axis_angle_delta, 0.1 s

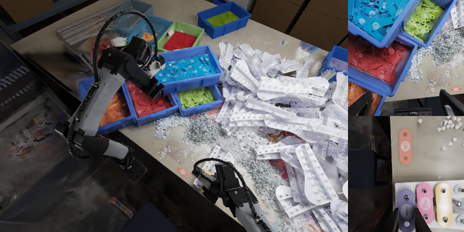R 149 -45 53, -4 43 -90, 100 4 -3, 23. L 276 347 294, 45 -2 -89, -2 -100 1, 93. Camera -8 -3 823, 39 32 -87, 64 -77 0

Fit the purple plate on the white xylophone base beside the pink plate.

right position: 0.1 0.6 0.3; rotation: 0.80 -0.30 0.53 1.9; gripper: 1.8
left position: 0.0 0.0 0.0
